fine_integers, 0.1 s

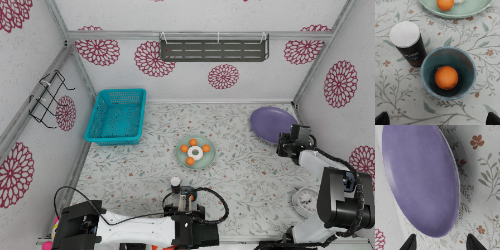R 426 -378 91, 71 -12 -69, -68 11 -72, 48. L 132 65 102, 72 -1 -70, -4 -100 -2, 91. Camera -109 53 880, 63 0 -78, 0 -100 0
42637,-37806,9098,-16155,19083,-8119,4763,13237,6450,10183,-28871,689,-12205,9061

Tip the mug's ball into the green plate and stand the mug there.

42637,-37805,9099,-16133,19086,-8121,4642,13821,5476,10435,-27567,-2660,-12887,9138
